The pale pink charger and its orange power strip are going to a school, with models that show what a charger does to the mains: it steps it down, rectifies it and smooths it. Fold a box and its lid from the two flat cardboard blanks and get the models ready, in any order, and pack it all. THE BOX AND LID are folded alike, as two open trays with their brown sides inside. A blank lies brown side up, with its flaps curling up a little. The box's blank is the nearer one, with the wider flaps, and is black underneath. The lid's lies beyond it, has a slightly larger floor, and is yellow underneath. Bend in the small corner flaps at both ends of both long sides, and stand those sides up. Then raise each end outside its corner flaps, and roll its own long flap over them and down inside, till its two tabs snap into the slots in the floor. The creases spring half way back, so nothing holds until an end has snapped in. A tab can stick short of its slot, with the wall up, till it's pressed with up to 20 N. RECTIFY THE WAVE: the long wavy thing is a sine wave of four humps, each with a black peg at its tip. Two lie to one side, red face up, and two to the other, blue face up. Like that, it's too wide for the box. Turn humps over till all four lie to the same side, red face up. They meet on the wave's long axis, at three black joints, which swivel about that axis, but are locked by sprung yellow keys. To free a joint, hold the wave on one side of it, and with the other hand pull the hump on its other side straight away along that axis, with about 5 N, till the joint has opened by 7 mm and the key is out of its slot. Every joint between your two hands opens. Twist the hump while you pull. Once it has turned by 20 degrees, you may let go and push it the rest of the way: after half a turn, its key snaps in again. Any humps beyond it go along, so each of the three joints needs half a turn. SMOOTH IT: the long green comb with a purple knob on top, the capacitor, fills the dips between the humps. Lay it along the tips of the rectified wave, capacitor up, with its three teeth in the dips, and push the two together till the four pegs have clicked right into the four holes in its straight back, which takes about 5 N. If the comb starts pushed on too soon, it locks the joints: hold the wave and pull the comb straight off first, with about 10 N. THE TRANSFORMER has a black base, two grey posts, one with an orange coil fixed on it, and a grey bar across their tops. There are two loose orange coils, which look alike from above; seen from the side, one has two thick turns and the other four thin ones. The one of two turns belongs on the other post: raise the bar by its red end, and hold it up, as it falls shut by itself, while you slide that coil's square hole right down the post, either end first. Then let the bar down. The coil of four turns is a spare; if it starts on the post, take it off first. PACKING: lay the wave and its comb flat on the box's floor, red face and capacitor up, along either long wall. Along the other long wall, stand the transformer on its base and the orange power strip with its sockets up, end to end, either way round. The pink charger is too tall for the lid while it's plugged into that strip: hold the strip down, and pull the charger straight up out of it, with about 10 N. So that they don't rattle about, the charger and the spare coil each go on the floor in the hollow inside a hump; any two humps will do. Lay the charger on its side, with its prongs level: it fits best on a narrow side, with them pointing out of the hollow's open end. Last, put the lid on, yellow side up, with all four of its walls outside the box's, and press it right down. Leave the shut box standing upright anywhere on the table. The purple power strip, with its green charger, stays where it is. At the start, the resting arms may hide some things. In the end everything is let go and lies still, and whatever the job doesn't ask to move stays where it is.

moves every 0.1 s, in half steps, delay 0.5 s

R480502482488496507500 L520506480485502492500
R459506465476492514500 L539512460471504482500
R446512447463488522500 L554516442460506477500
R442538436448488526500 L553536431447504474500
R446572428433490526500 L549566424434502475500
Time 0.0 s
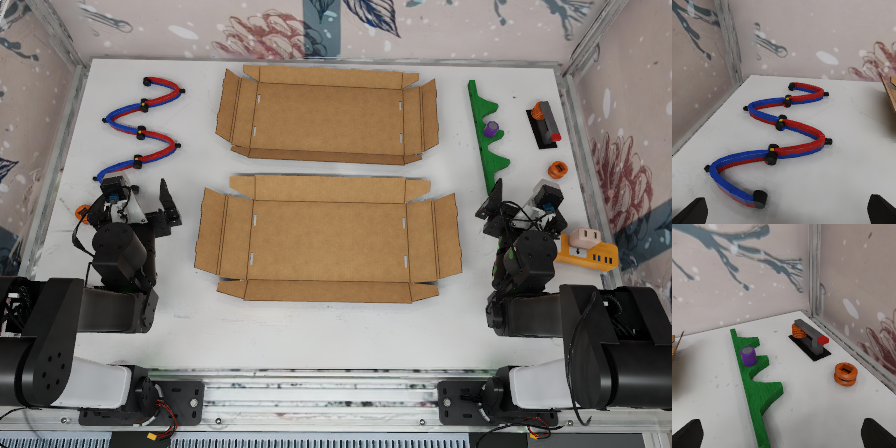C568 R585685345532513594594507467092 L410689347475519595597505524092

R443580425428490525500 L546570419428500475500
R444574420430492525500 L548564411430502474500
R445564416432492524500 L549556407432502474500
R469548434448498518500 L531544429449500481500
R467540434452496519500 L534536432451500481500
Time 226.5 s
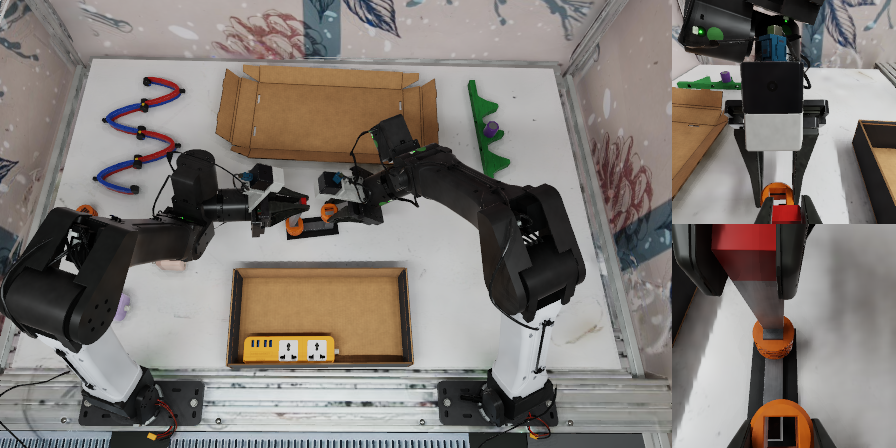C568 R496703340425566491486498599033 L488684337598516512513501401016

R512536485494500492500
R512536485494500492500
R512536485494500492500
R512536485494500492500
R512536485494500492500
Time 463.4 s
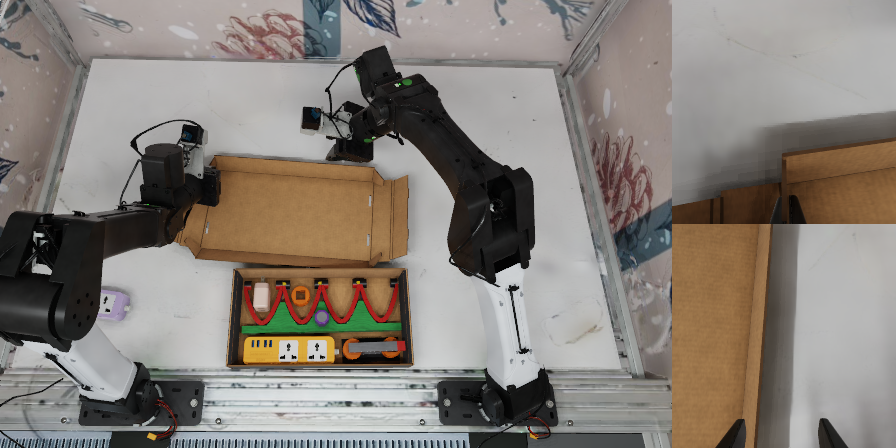C568 R496696371444582512501486599043 L438708367519564575598496479002

R485528492493498504500
R485528492493500504500
R485530492493500504500
R485528492493498504500
R487526493493498504500
R487524493493500504500
R487526493493500504500
R487526493493500504500
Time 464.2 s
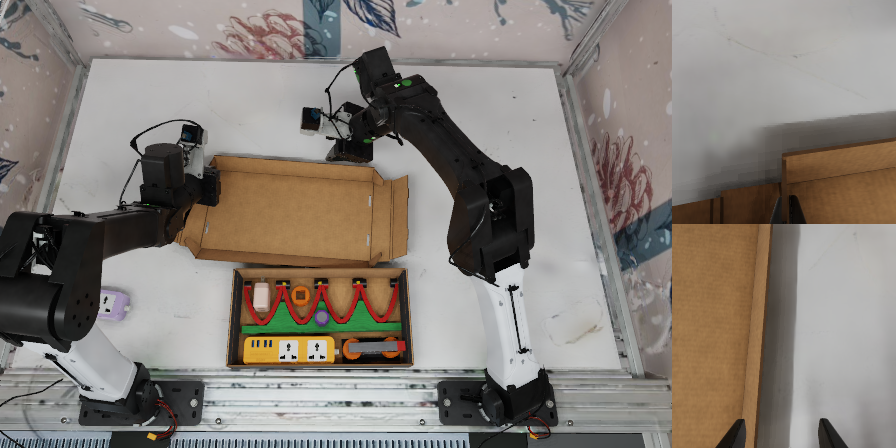C568 R496697371444582512501486599043 L438708367518564575598496479002

R487524493493498504500
R487524493493498504500
R487524493493500504500
R487524493493500504500
R487524493493500504500
R487524493493498504500
R487524493493498504500
R487524493493500504500
R487524493493500504500
R487524493493500504500
R487524493493498504500
R487524493493498504500
R487524493493500504500
R489522495493500502500
R489522495493500502500
R489522493493500502500
R491520496493500502500
R491518496493500504500
R491518496493500504500
R491518496495500505500
R491518496495500503500
R491518496493500502500
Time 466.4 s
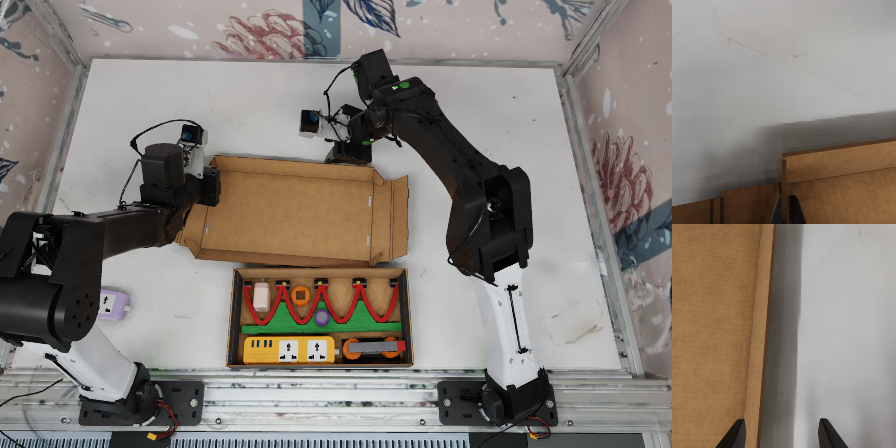C568 R496698371444582511501487599043 L438708367518564575598496479002

R491516496493500502500
R491516496493500502500
R491516496495500505500
R491514496495500505500
R491514496495500505500
R491514496493500502500
R491514496493500502500
R491514496493500502500
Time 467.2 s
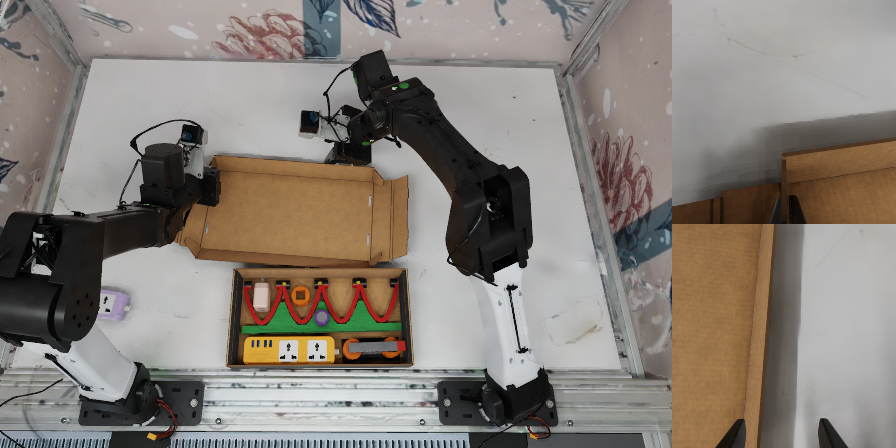C568 R496698371444582511500487599043 L438708367518564575598496479002

R491512496495500505500
R491512496495500505500
R493510496495500503500
R493510496
R492510498
R492510498
R492510498
R492506498
R492504498
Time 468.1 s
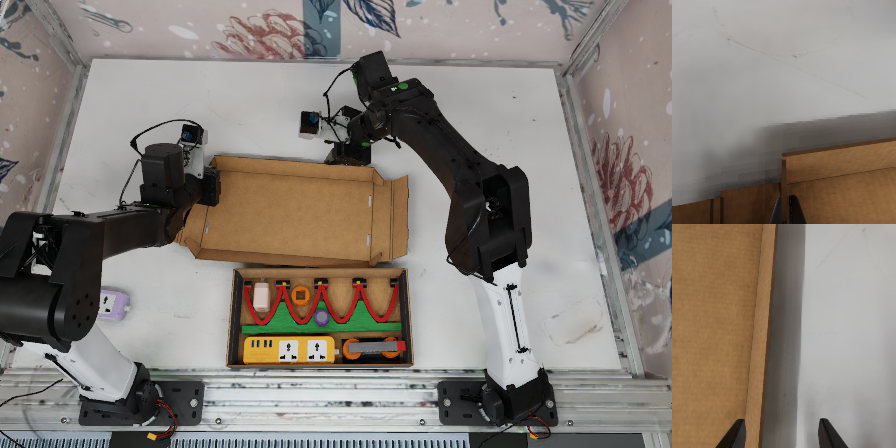C568 R496699371444582511500487599043 L438708367518564575598496479002

R495504497
R495504497
R491502496499506504500
R487502495501512504500
R486508488501514504500
R489496487503514505500
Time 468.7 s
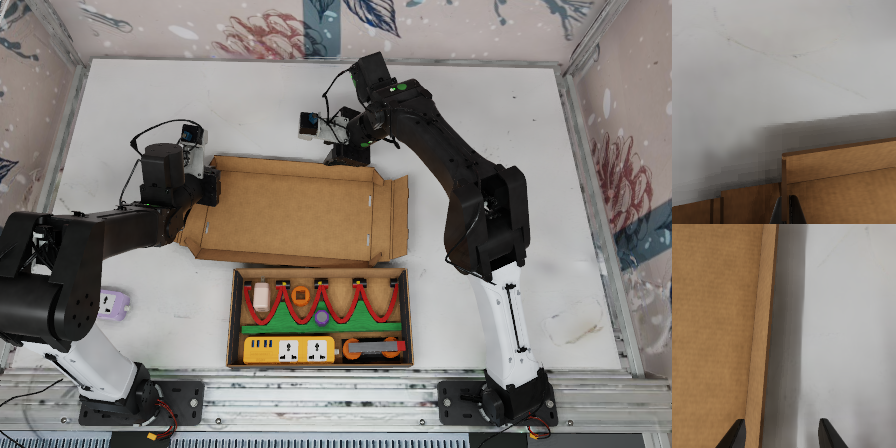C568 R495700371444582510500488599043 L438708367518564575598496479002

R493490496507512504500
R495492505507508506500
R497504505505506505500
R498514501501504504500
R499518498497504503493
R499518496495502505493
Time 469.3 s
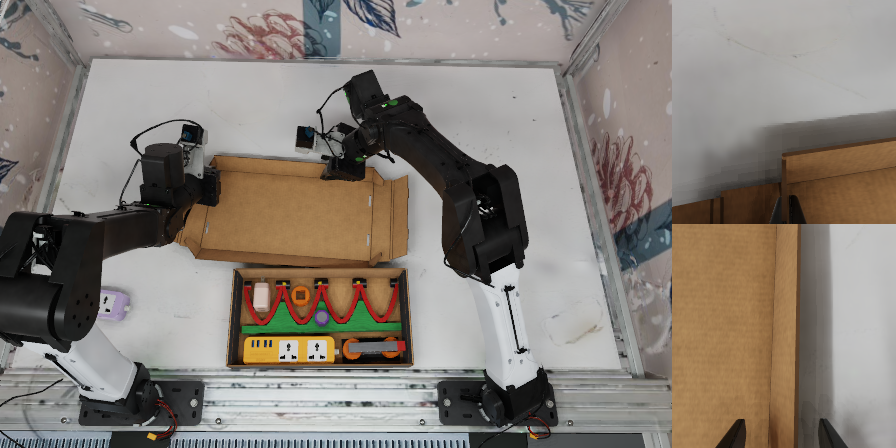C568 R494707366445583507504494600043 L438708367518564575598496479002

R499514496493502504486
R501512494489502503486
R503510495487502503486
R503504497487502501486
R503502495489502501487 L500500500500500500528
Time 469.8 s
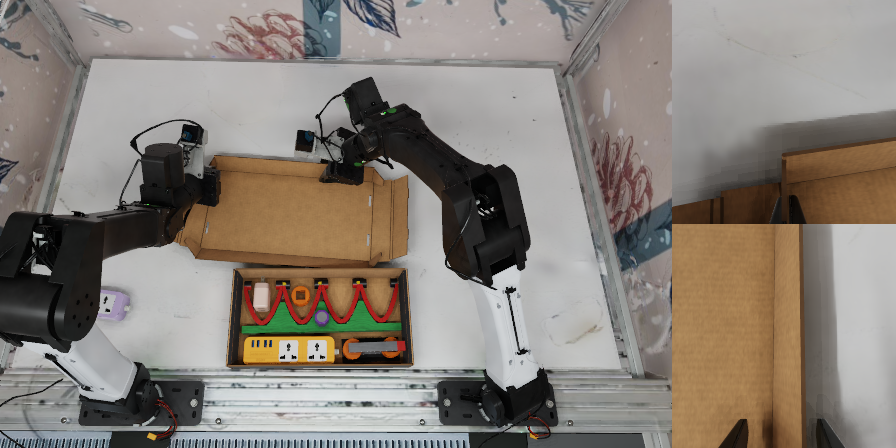C568 R493709366444582509506493600038 L438708367519564575598496479002

R502504490489502501490 L500500500500500500528
R505506489491502502493 L501496502501498496518
R505508495494502499495 L502490509504494493500
R508508500 L502490509504494493500
R508508502 L502490509504494493500
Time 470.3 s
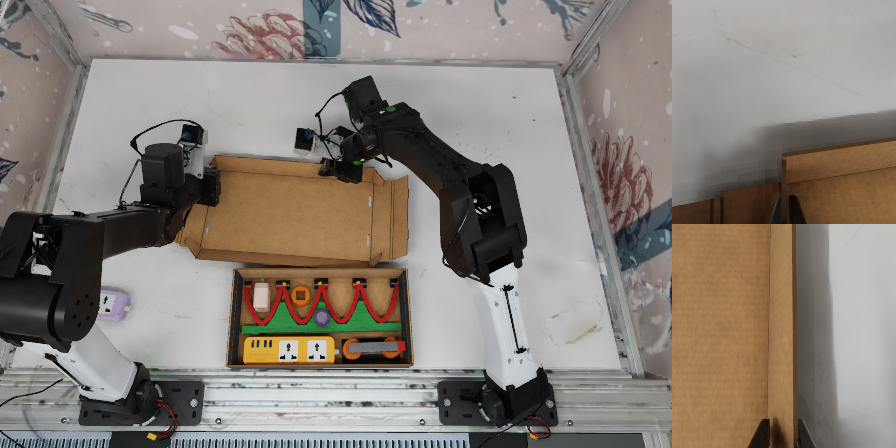C568 R493710367443582508506495600013 L438709366519564574598497478007

R508508502 L502490509504494493500
R506508501 L500462498502494492500
R506508501 L497434489500494494500
R508508502 L495406480498494493500
R508508502 L491386487501488488500
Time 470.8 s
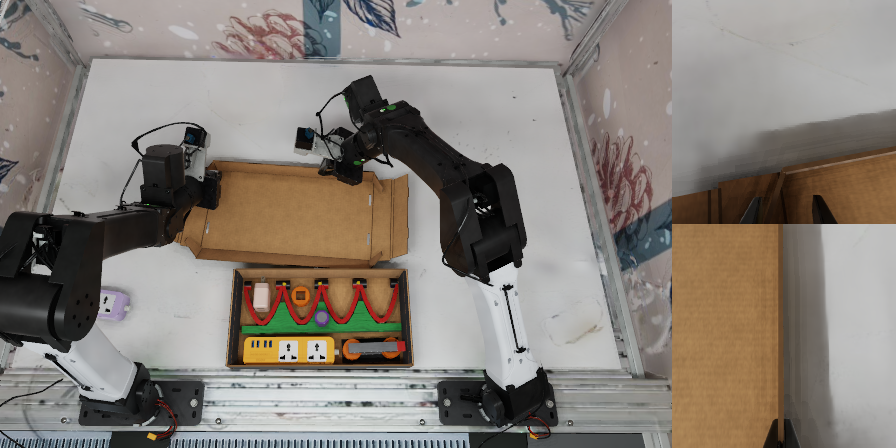C568 R492710365442582505507499600002 L438710365518566573597499476029

R508508502 L488390491502482484500
R506508501 L488422491498482485500
R506508501 L482454489491470477505
R506508501 L473472491489460470505
R506508501 L468480490486452465506
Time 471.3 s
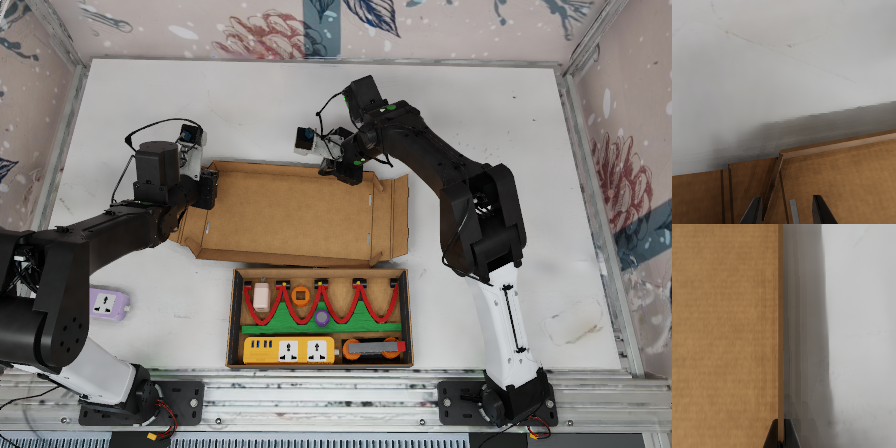C568 R492709365442582504507499600002 L437702362518568571597499476029

R506508501 L463476491487448464500
R492510506499504498498 L463470492487448462505
R482514512497508497498 L465470493487446462500
R473512518497510497498 L466472489487446462505
R466510518499510498498 L468476488487446462500
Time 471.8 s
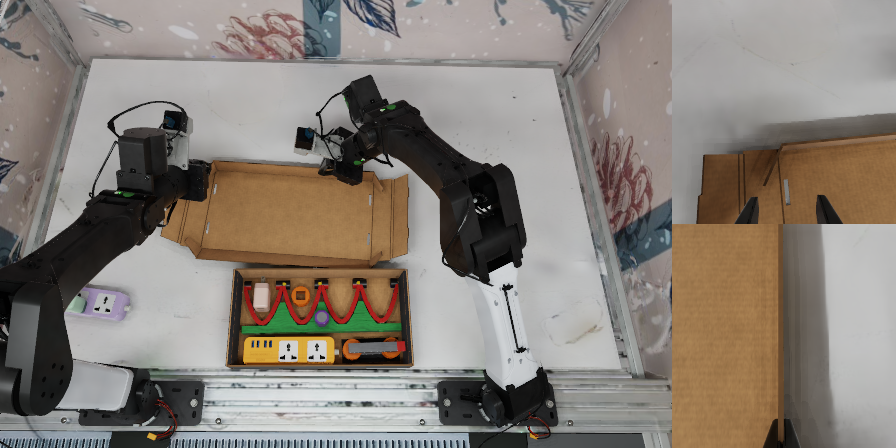C568 R492709365442582504507499600002 L436692359516570569599491486034

R464506518499508498498 L470476486485448461500
R466502520500508498498 L470476488485448461500
R478502515500506498498 L472474489485448461506
R492504508 L473476485485448461506
R499504504 L475478483485448461506
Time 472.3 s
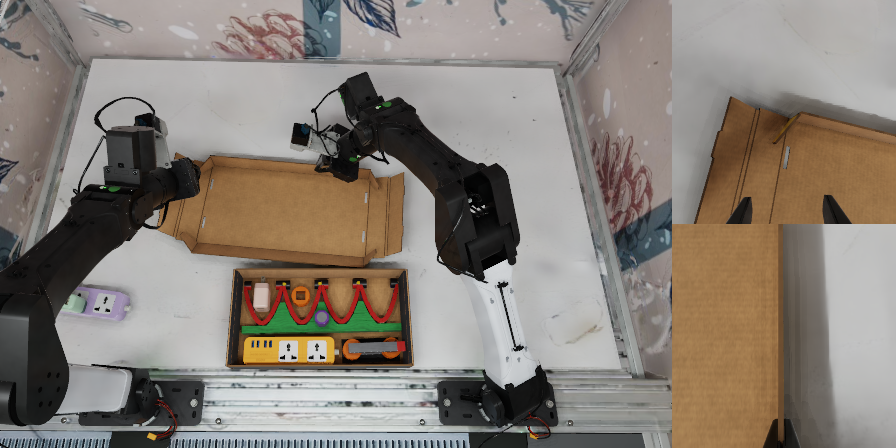C568 R490709367442581505509500600002 L431692355511577563596475513041

R501504504 L475480483485448461500
R500504506 L475484485483448463505
R500504506 L475486485483448463500
R501504504 L475488483481448462505
R501504504 L476494481478446463500
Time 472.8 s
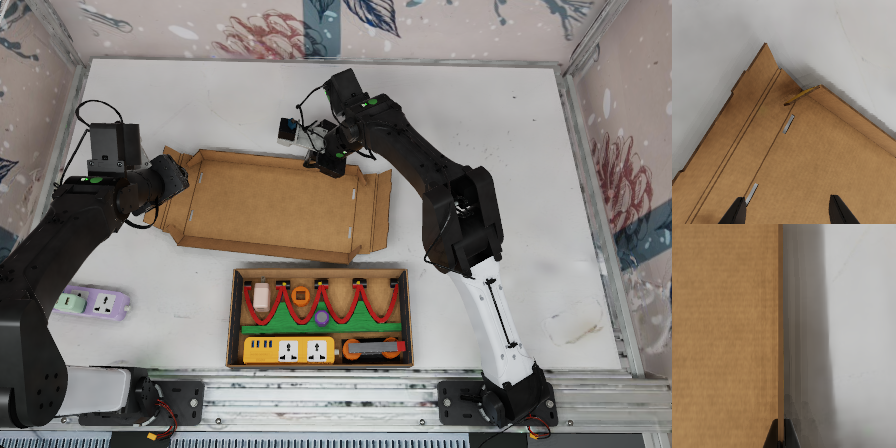C568 R485709370442581506510500599002 L425691351508583555584464541048

R501504504 L478496482476446463505
R501504504 L478498482476448463500
R501504504 L478500480476448463505
R501504504 L477500478476448463500
R501504504 L481498479476448463505
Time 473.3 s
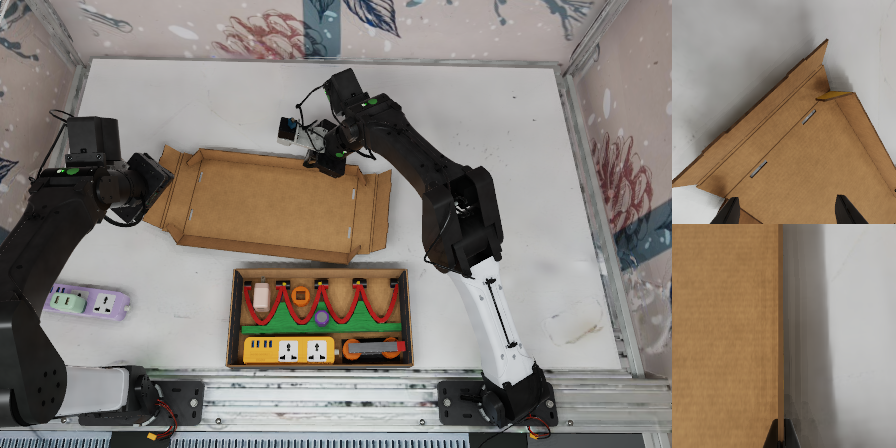C568 R485709370442581506511500599002 L420690347510588547563458566056

R501504504 L480496480476448463500
R501504504 L480496480475446462505
R501502504 L481496479475446462500
R501504504 L481496479474446464505
R501504502 L483498477472448464500
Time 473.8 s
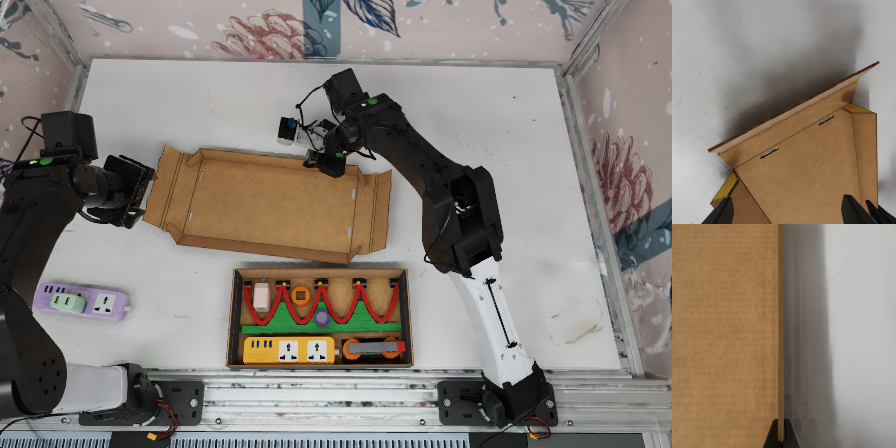C568 R485709370442581506511500599002 L415689342515591538536460584063

R501504502 L483496477472448464505
R501504502 L483498477473448462500
R501504502 L483496477475448462505
R501504502 L483496479474448464500
R503504503 L486508484477452467505
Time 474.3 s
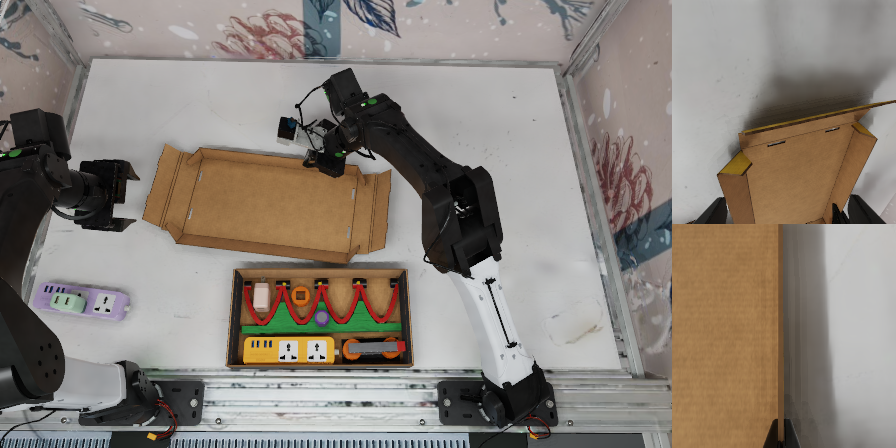C568 R484709370443582507512500599002 L410688339522593531505467594070

R501504502 L489522487478456472500
R501504502 L496546493485466478505
R501504502 L500564498488472482500
L506576501493480488505
L504572507498484493500
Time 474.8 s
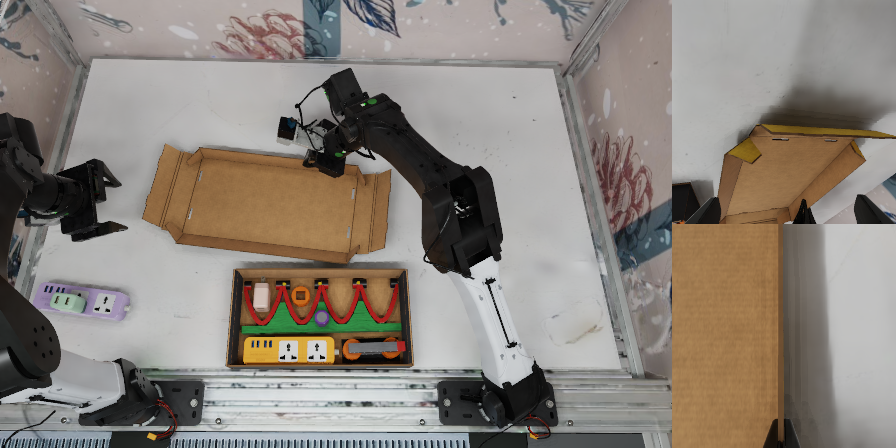C568 R484709370443582507512500599002 L405688335530592526477481595078

L503560511501486496500
L503542513501488496500
L501536513499488496500
L501534511499488496500
L505536503497488495500
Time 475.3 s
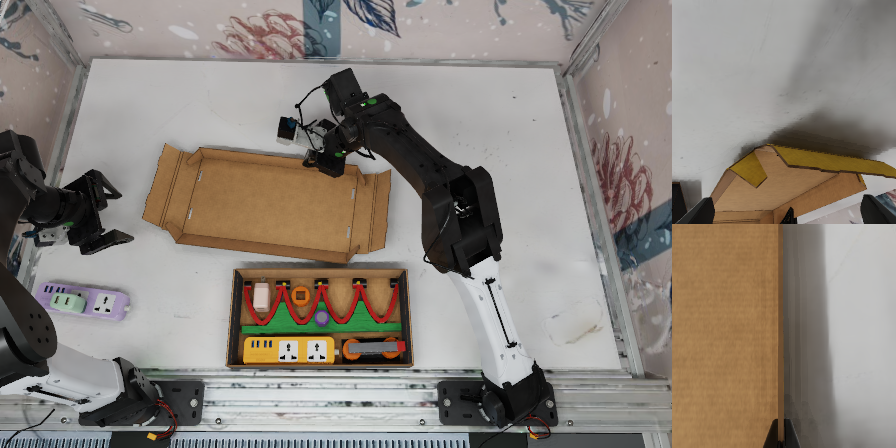C568 R484709370443582507512500599002 L404697333535591523464490593085

L506534501495488495500
L506532501495488495500
L506530501495488495500
L506532500495490495500
L506528500493490494500
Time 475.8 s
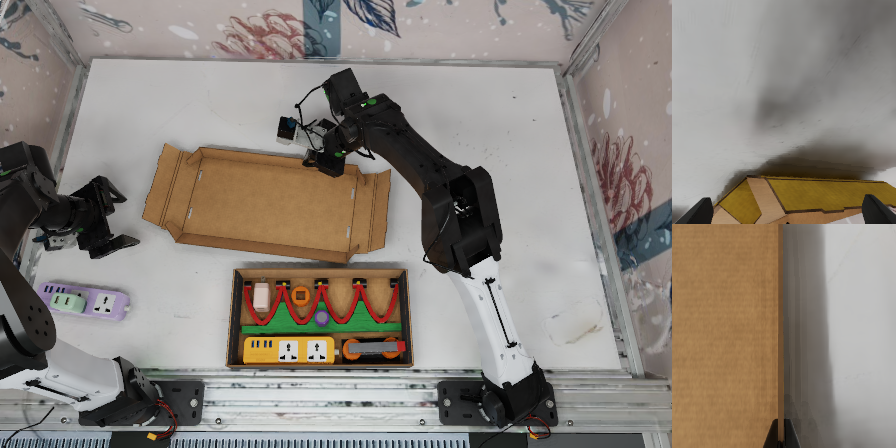C568 R484710370442581507512500599002 L404704334533591526464487592086

L507522498493490494500
L507518496493490494500
L507514496493488494500
L506514493493488494500
L506512493493488494500
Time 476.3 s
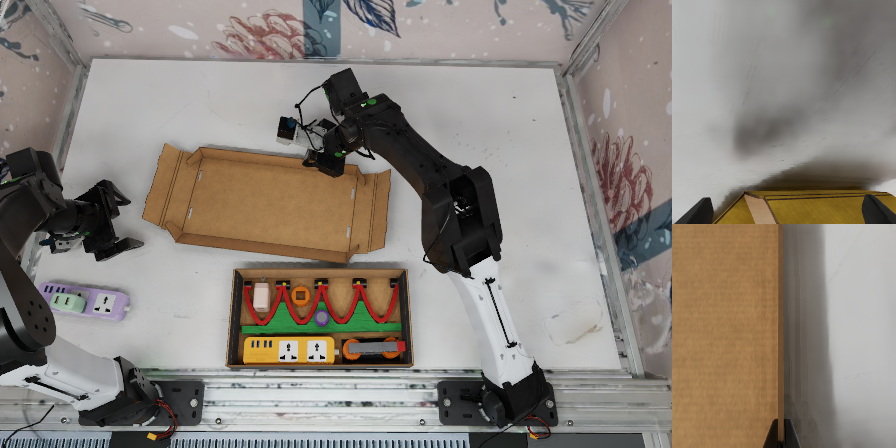C568 R484710370442581507512500599002 L404708335533590528463485592086

L506512493491490494500
L506512493491490494500
L505510495493490494500
L505510495493490494500
L505510495493490494500
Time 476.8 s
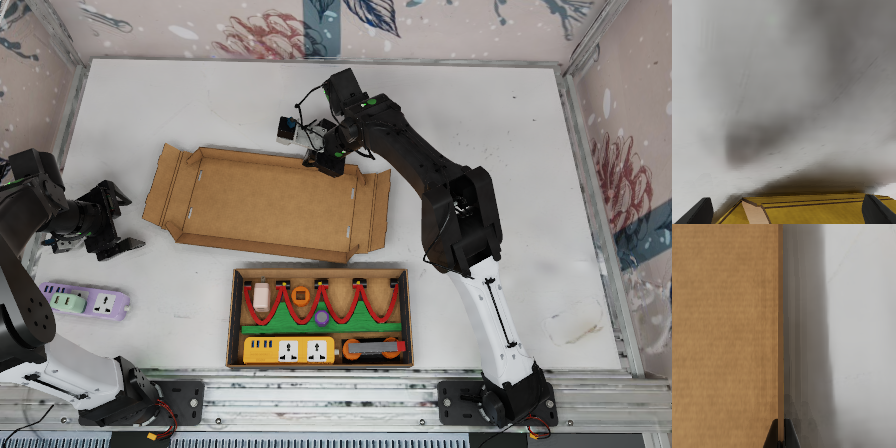C568 R484710370442581507512500599002 L404709335533590528463485592086

L505510495493490494500
L505510495491490494500
L505510495493490494500
L505508495495492495500
L505506495495494497500
L505506497497496497500
L505504497
L505504497
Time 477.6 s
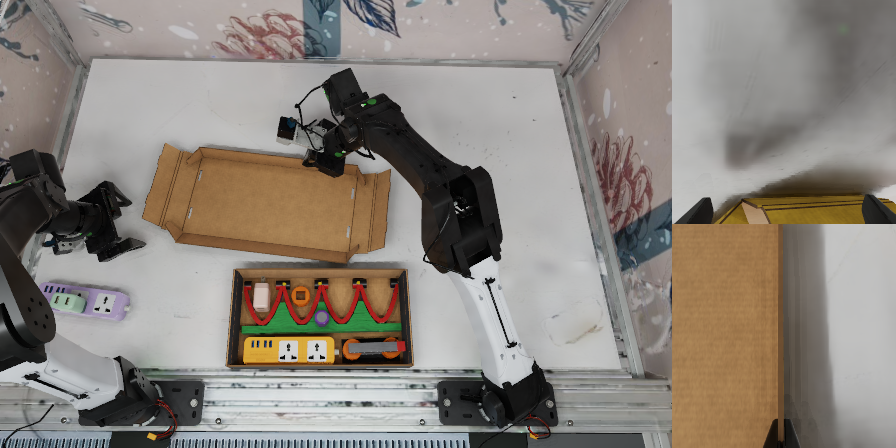C568 R484710370442581507512500599002 L404709335533590528461486591086

L503504497
L503504497
L503504497
L503504497
L503504497
L503504497
L503504497
L502504499
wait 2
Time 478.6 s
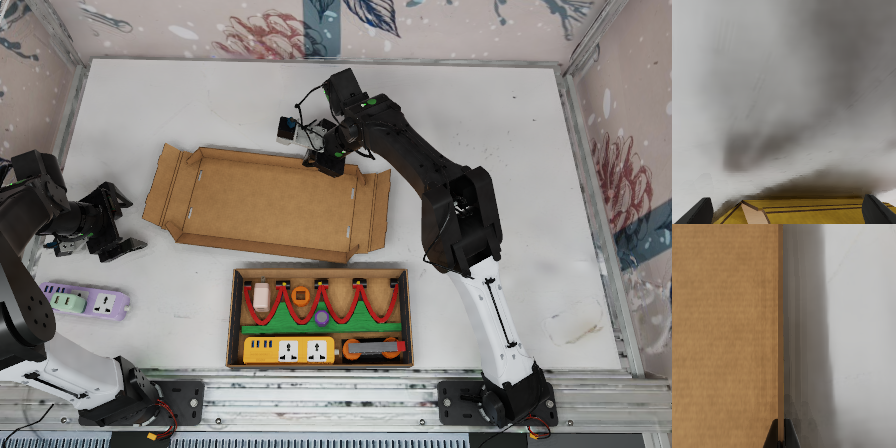C568 R484710370442581507512500599002 L404710335533590527460487591086

hold
hold
L517502496485498492500
L534502494469498484500
L547500495466494481500
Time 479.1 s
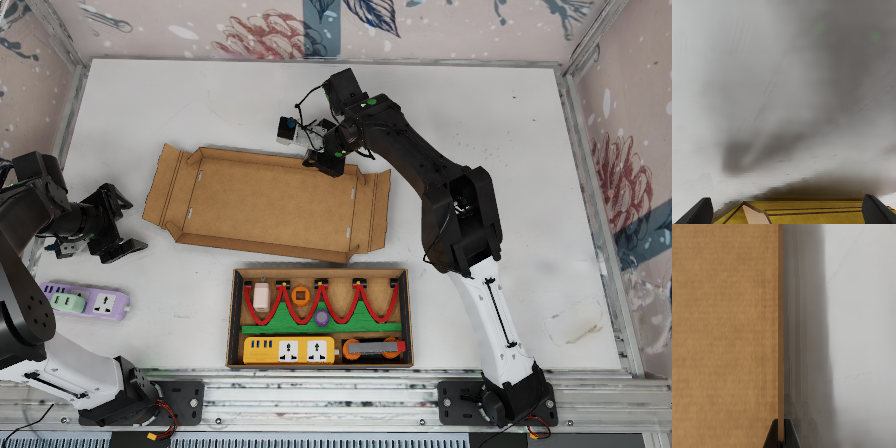C568 R484710370442581507512500599002 L405710335533590527459489590086

L548494498468490481500
L542488498489488495500
L534486505509486506500
L529484507527488515500
L525476515542488521500
L520470526543490519505
L516472535539492518505
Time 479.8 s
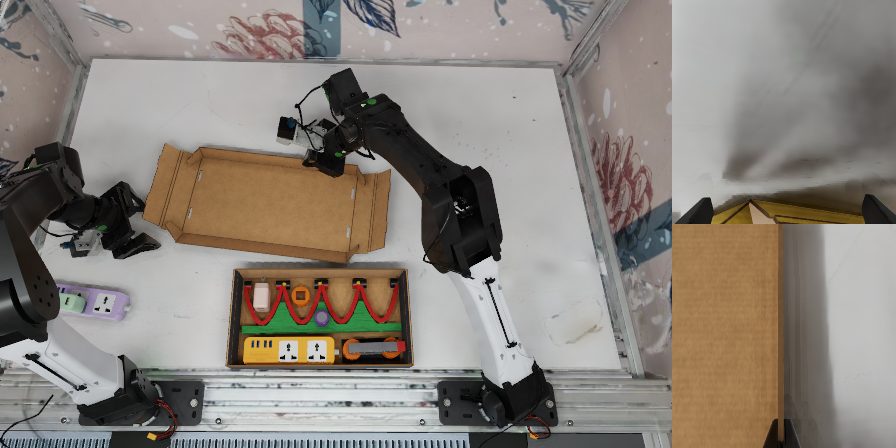C568 R484710370442581507512500599002 L411712335540591514457505590086

L506474547530494512500
L502474556525496508500
L499470562519496505500
L499470562515498504500
L502466571516500502500
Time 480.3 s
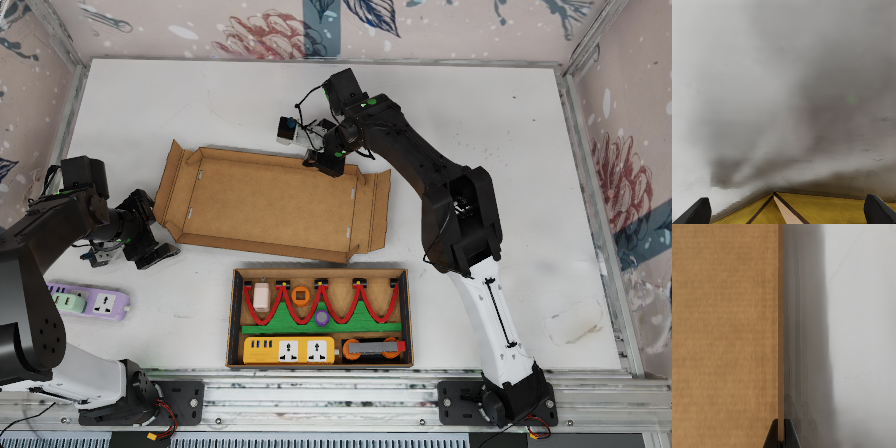C568 R484710370442581507512500599002 L420712333533591527453491588089

R498500493 L506464572516502500500
R495500488 L508462572515504498500
R494500484493496502498 L512460575515506498500
R491500479493494502498 L513458578517508498495
R488500474493492502498 L515456580519510499495
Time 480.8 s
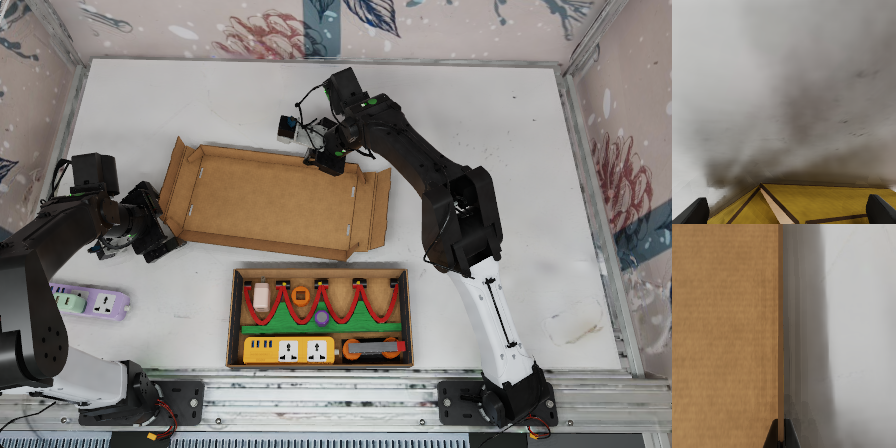C568 R485710372443582510513497599002 L421711338530590533453484587091

R485500471491490504498 L517458579521516505491
R483500469491490504498 L517458579522518510493
R484500467491488504498 L519450569534524519487
R480500464491488504498 L526442560543528526490
R480500464490486506498 L521434553557528527494
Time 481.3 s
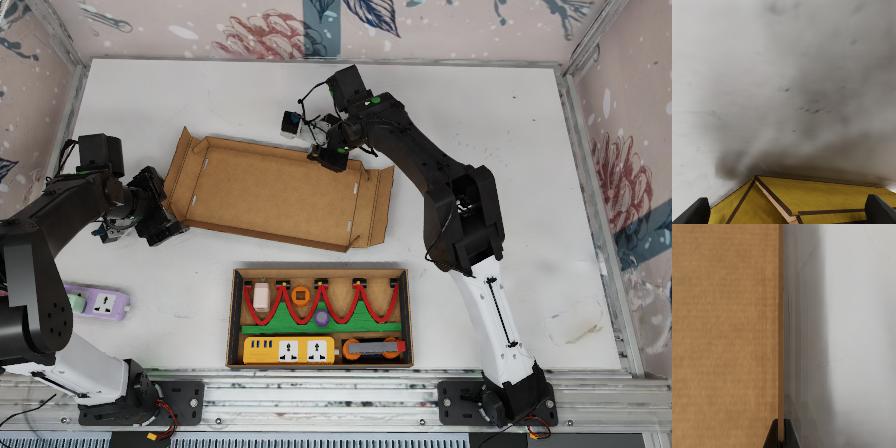C568 R487710374445582513517495598002 L422710345531590530455486588088

R479500462490486506498 L518424552568524524500
R477500461490486506498 L517420548573524523500
R477500461490486506498 L516418543572522525500
R477500461490486506498 L516436535553530526493
R479500462490486506498 L515454529532536527493
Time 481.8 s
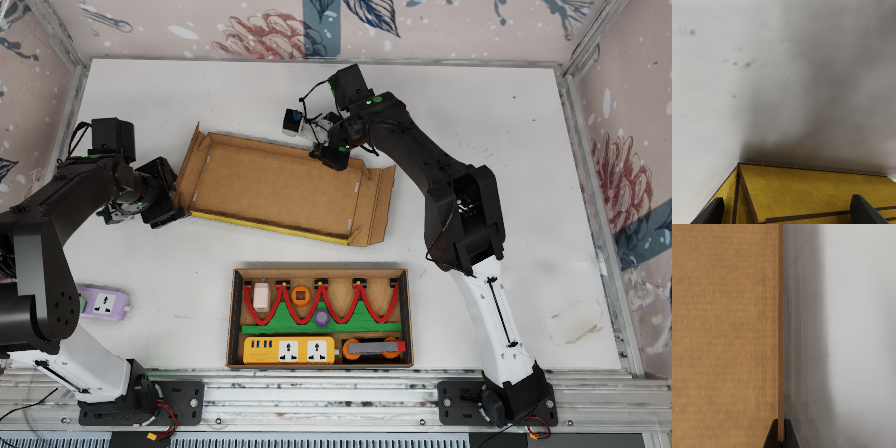C568 R487710376445582515519494598002 L425708350526591531465478591072

R479500462490486506498 L511472523508534527490
R479500462490486506498 L508482517494530525493
R479500462490486506498 L505492505478522521492
R479500462490486506498 L502502492468514519495
R478500463490488506498 L499508479465508514495
